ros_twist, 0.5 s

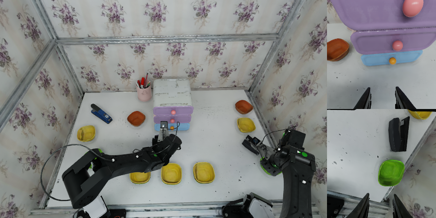R 169 -410 144, 32 -22 -92, 51 -78 37, 38. L 326 33 118, 86 -8 -50, -8 -100 3, 37. Camera -129 51 877, 64 -2 -77, -3 -100 0

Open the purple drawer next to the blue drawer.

right_twist: {linear: {x: -0.020, y: -0.025, z: -0.050}, angular: {x: 0.02, y: 0.04, z: -0.08}}
right_gripper: {position: 0.039}
left_twist: {linear: {x: 0.031, y: -0.040, z: -0.011}, angular: {x: 0.06, y: -0.14, z: 0.02}}
left_gripper: {position: 0.038}
